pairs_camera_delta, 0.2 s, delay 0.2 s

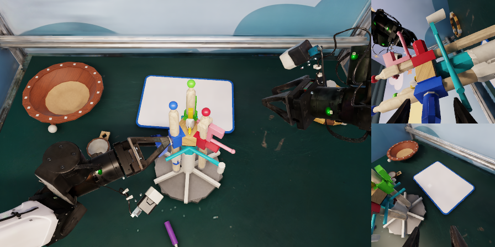R 185 -55 573, -65 -17 74, 68 -55 48, 37. L -52 44 565, 89 -38 26, -19 19 96, 58. Camera 703, 1 -54 -84

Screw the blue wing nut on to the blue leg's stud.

R: position x=+0 y=+0 z=+0 grip=+1 | L: position x=-1 y=+1 z=+0 rotation rx=-9.7 ry=+4.1 rz=-2.3
